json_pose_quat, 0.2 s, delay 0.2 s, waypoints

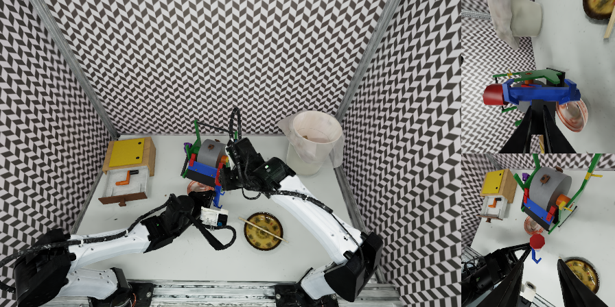R 296 -49 268, 45 41 -79, 35 -90 -27, 50. L 290 17 170, 79 -48 -37, -33 17 -93, 16. Camera -103 -68 887, 63 2 -78, 1 -100 -1
{"right": {"position": [0.296, -0.049, 0.268], "rotation": [0.181, -0.937, -0.133, -0.268], "gripper": 0.050}, "left": {"position": [0.290, 0.017, 0.170], "rotation": [0.267, -0.416, 0.715, -0.494], "gripper": 0.016}}

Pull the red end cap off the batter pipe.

{"right": {"position": [0.294, -0.041, 0.259], "rotation": [0.182, -0.940, -0.135, -0.254], "gripper": 0.051}, "left": {"position": [0.286, 0.018, 0.172], "rotation": [0.278, -0.403, 0.713, -0.501], "gripper": 0.000}}
